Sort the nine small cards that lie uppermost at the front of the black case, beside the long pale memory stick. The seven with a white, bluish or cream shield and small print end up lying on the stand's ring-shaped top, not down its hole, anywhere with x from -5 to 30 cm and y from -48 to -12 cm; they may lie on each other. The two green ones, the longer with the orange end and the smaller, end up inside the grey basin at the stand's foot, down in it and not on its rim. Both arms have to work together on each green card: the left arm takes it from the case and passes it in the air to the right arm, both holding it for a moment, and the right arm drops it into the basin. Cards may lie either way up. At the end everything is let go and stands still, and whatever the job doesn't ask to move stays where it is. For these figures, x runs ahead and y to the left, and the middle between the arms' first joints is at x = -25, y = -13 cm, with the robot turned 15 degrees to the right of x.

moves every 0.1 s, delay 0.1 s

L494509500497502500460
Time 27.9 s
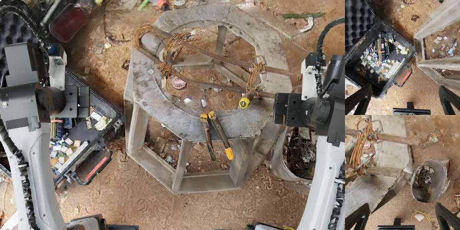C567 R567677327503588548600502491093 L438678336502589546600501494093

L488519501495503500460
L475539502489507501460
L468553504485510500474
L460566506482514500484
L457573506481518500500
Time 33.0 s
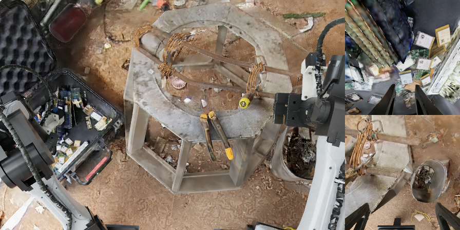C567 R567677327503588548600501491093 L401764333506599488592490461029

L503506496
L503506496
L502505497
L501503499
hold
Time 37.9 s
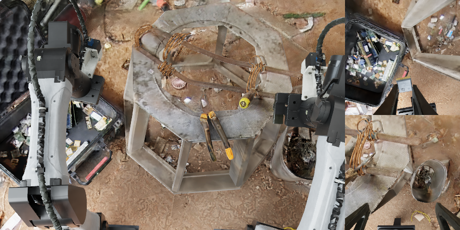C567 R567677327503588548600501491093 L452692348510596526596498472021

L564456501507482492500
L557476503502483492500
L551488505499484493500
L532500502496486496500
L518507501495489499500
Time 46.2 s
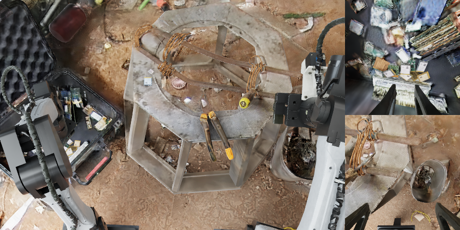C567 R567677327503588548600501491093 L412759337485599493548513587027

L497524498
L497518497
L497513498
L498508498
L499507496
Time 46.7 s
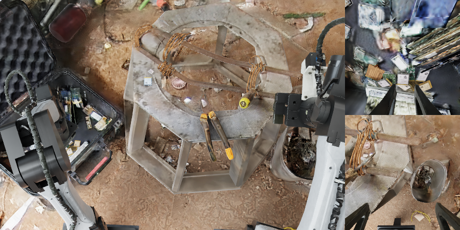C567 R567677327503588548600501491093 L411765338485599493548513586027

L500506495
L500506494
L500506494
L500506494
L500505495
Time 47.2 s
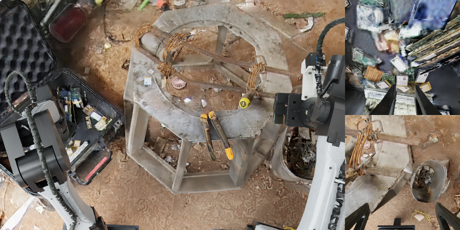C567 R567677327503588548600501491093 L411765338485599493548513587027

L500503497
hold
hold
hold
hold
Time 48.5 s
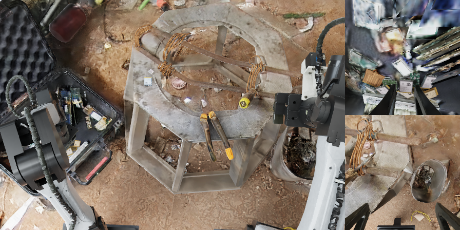C567 R567677327503588548600501491093 L410769336486599493548514587027

L500501501500500500495
L500501500500500500495
L500501500500500500490
L500500500500500500490
L500500500500500500490
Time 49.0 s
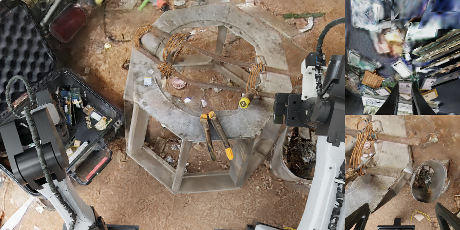C567 R567677327503588548600501491093 L410769336485599493548513587019

L500500500500500500491
L500500500500500500495
L500500500500500500495
L500500500500500500495
L500500500500500500505
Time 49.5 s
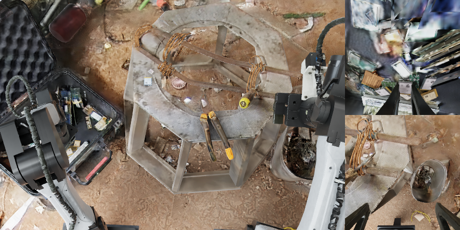C567 R567677327503588548600501491093 L410769336485599493548513587018

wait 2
L502490500500500500507
L503480501
L503457501
L503434504
L506410508504503501500
L512399505505505500500
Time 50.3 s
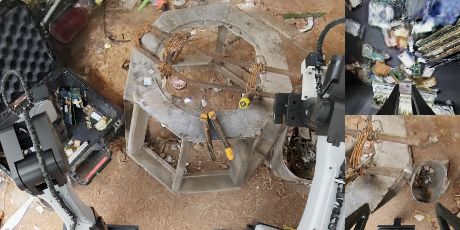C567 R567677327503588548600501491093 L410759337486599492548514587018

L529402497504513499500
L543408492503519498500
L558417490505527497500
L564421491507531496500
L567423492509534496500
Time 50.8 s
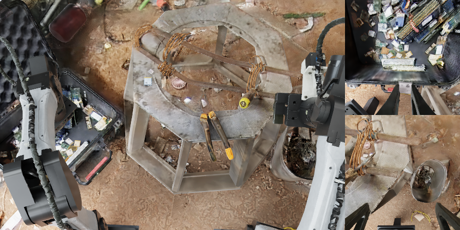C567 R567677327503588548600501491093 L422724341483598507565506576018

L567422494511534496500
L567423495512535496500
L566424494512535496500
L567430494511534496500
L568436493510534496500
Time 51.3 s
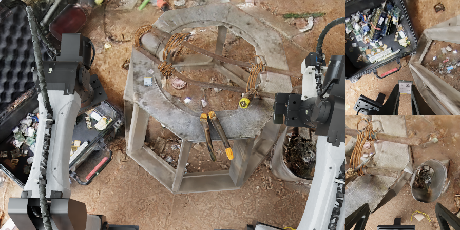C567 R567677327503588548600501491093 L448695343493596527592495539018

L570453494507532496500
L570468496503530496500
L566485497500526497500
L561491498499523496500
L543503496497516498500
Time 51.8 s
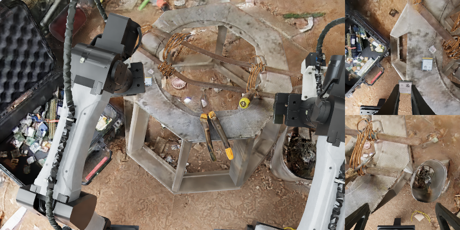C567 R567677327503588548600501491093 L475681346508593535600491500018

L529510496495511499500
L515513496494506500500
L509513496494504500500
L507507495496503499500
L506502495498503499500
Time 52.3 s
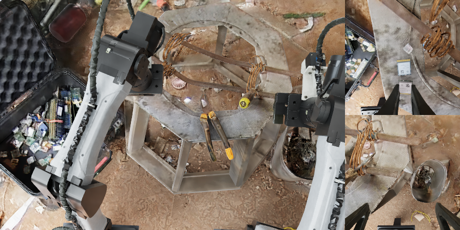C567 R567677327503588548600501491093 L483686346510596527599493490018

L506498495500502498500
L506497496500502498500
L506497496500502498500
L506496496500502498500
L506496497500502498500
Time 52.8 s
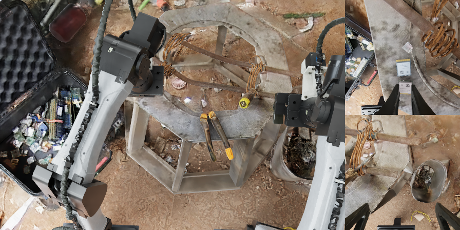C567 R567677327503588548600501491093 L483687346510596525599493490018

L504496498
L502496499
L501496500
L501497500
L500497500
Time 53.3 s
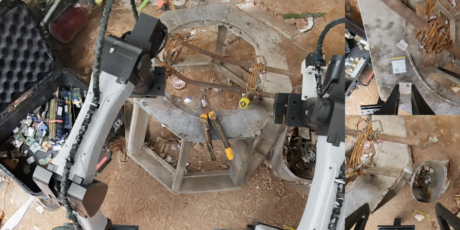C567 R567677327503588548600501491093 L485687345511596525599491488018

hold
hold
hold
hold
L500500500501500500515
L500500500501500500515
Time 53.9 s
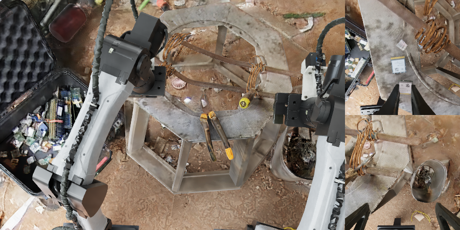C567 R567677327503588548600501491093 L485686345512596525599491488021

L500500500501500500509
hold
hold
hold
L498489500504499498500
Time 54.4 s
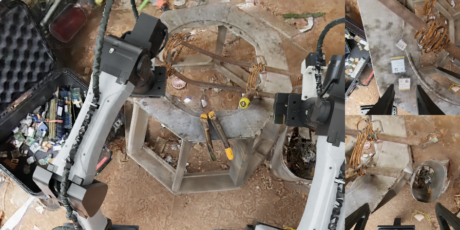C567 R567677327503588548600501491093 L485686345512596525599491488032

L497478501507499496500
L486473500509494495500
L475472500510489495500
L453485499507479498500
L437501500503470500500
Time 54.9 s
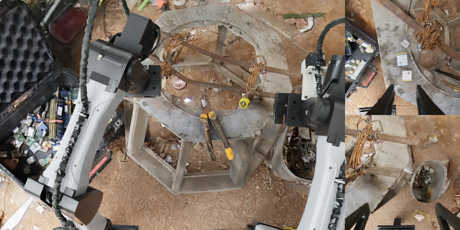C567 R567677327503588548600501491093 L481680344514593533599488491032

L429525503497462502500
L430540507494457503500
L438555511491455503500
L444563514491454503500
L448567516491453503500
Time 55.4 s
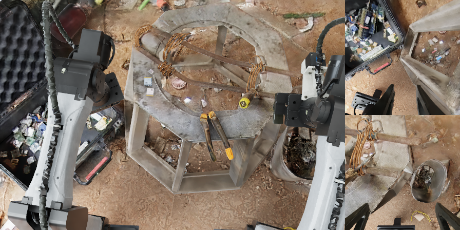C567 R567677327503588548600501491093 L455693341497596526592493539032

L450570517491453503500
L450573518490452503500
L449576516489452504500
L451576513489454504500
L452578510490457505500
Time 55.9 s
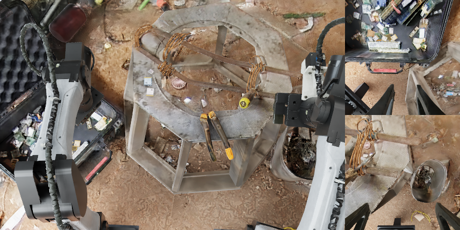C567 R567677327503588548600501491093 L437722344486599504556505583032

L459578504492465504500
L464578500493472504500
L473570497496482504500
L478564498498488504500
L484547498500493504500
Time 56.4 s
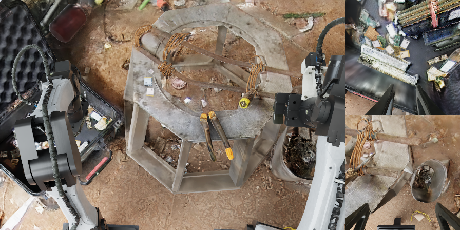C567 R567677327503588548600501491093 L424751344487598488523515596032

L486535499500495503500
L489520499500497503500
L491513497498497503500
L493510493496498503500
L493509490495498502500
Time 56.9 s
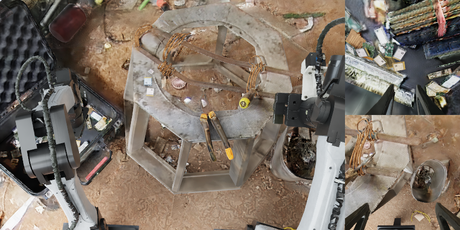C567 R567677327503588548600501491093 L422760346486599492520511597032

L494509488494498502500
L494509488494498502500
L495508489494498502500
L496505491495498501500
L498501493497498501500
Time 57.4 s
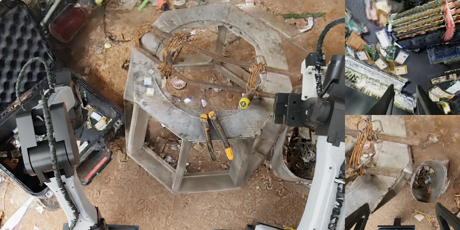C567 R567677327503588548600501491093 L421762345484598489519514597032

L499499496
L500498498
L501498499
L501499500
hold
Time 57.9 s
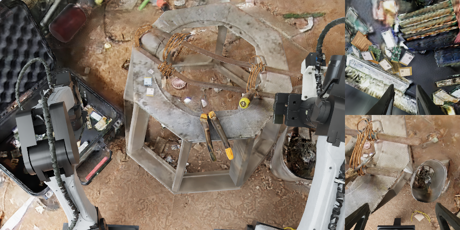C567 R567677327503588548600501491093 L420763343484598486517516597032

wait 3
L499507500
L497514500501501499500
L496519499
L495522500
L497518502
L498513505503502499500
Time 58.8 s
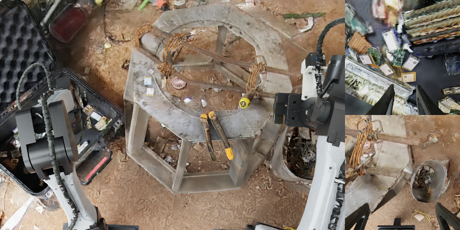C567 R567677327503588548600501491093 L419767341484598485517517597032

L499508506503502499500
L499506505503502499500
L499505504
L500505502
L500504502
